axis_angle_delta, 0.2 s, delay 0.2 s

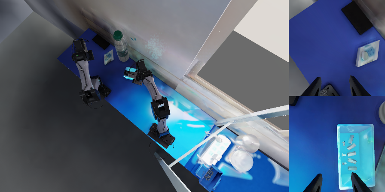R 202 98 102, -8 45 -89, 92 37 11, 50. L 113 461 182, 29 38 -88, 79 -62 -1, 49. Camera -108 -222 1348, 19 14 -97, 60 -80 0

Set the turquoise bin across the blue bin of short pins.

right position: 0.0 3.1 -4.4; rotation: 0.56 0.13 0.82 1.4; gripper: 5.0
left position: 0.0 0.0 0.0; rotation: -0.45 0.37 0.81 0.1; gripper: 4.9
